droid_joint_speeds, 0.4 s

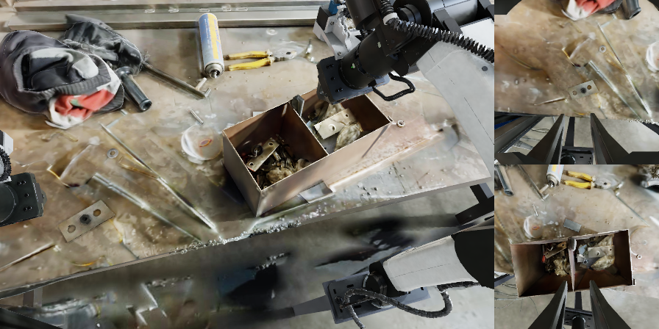R joints 10 88 99 -78 0 0, 330 -253 262, 39 7 -92, 17 -99 0, 31. L joints -8 69 66 -63 -5 -10, 269 288 184, 41 3 -91, 6 -100 0, 36. Camera 3 -6 700, 43 -14 -89, -23 -97 4

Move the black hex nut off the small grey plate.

[0.20, 0.26, 0.11, 0.14, 0.03, 0.09, 0.67, -0.18, 0.02, -0.44, 0.42, -0.14, -0.25, 0.62]
